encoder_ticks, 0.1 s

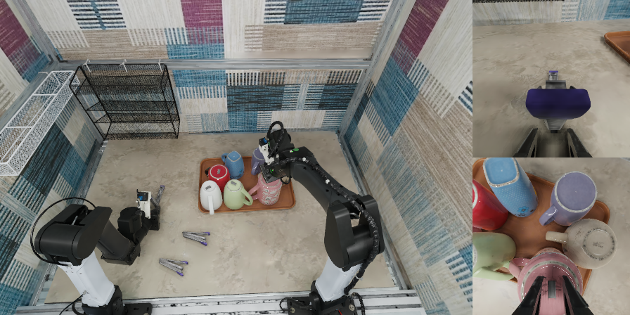R joints 16 97 79 -42 0 -6, 409 -186 144, 46 15 -88, 36 -93 3, 23. L joints -8 105 14 62 -1 0, 356 255 12, 87 -11 -48, -12 -99 0, 33. Camera -123 -58 883, 64 -1 -77, -3 -100 -2
2228,3156,2943,1574,2044,1984,23,1955,3242,2212,2759,2035,2043,33

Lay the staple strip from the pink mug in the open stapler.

2230,3157,2943,1575,2046,1971,22,1953,3206,2192,2763,2040,2043,34
